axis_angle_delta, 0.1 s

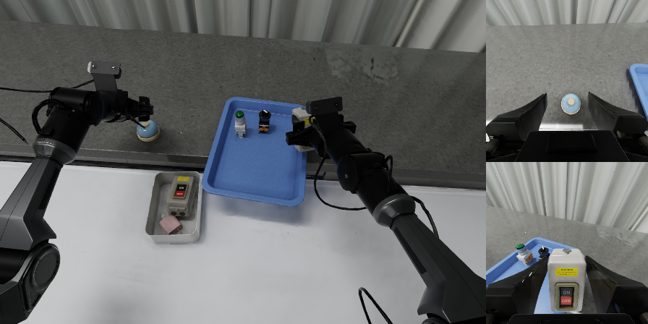R 569 -173 235, 93 19 -32, 22 -98 3, 57. L 619 250 212, 74 1 -67, -3 -100 -5, 72. Camera 119 -33 689, 58 1 -82, 2 -100 0

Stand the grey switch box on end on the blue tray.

right position: 0.3 0.7 3.1; rotation: 0.27 -0.96 -0.01 7.9; gripper: 5.3
left position: -0.5 0.0 2.7; rotation: -0.45 -0.89 0.00 2.2; gripper: 7.2
